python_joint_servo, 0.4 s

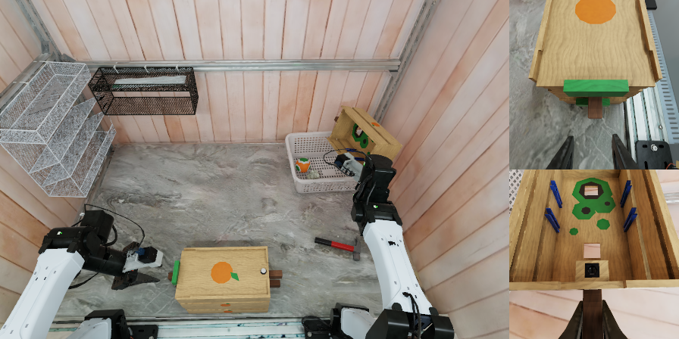R joints -8 67 55 -8 26 -78, 366 -432 290, 77 -55 -31, 22 -23 95, 16. L joints 2 56 49 -84 45 92, 125 189 166, 0 -71 -71, -100 0 0, 33. Camera -119 -62 882, 63 -1 -77, -2 -100 0
right.servo_j([-0.137, 1.163, 0.961, -0.148, 0.451, -1.353])
right.gripper.move(0.016)
left.servo_j([0.029, 0.981, 0.851, -1.458, 0.789, 1.610])
left.gripper.move(0.033)

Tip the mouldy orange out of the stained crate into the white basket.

right.servo_j([-0.216, 1.249, 1.279, -0.639, 0.179, -1.081])
right.gripper.move(0.000)
left.gripper.move(0.034)
